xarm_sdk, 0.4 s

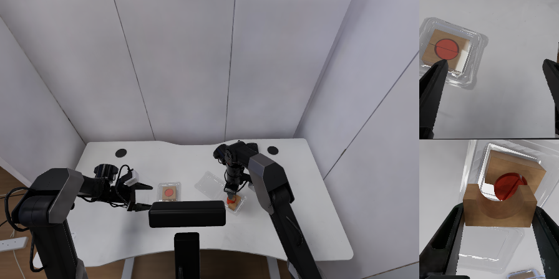R 377 -134 77, -4 -5 -100, -93 36 2, 59. L 324 190 133, 16 -85 -50, -92 -31 23, 88. Camera -46 -36 891, 66 0 -75, 0 -100 0
right.set_servo_cartesian([377.4, -133.6, 77.2, 178.8, -3.3, -111.3])
right.set_gripper_position(546)
left.set_servo_cartesian([323.6, 190.2, 133.0, 155.2, -56.2, -50.5])
left.set_gripper_position(810)

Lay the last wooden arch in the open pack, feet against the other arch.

right.set_servo_cartesian([372.2, -122.4, 74.0, 179.7, -4.0, -122.9])
right.set_gripper_position(485)
left.set_servo_cartesian([323.5, 190.2, 132.8, 155.2, -56.1, -50.6])
left.set_gripper_position(814)
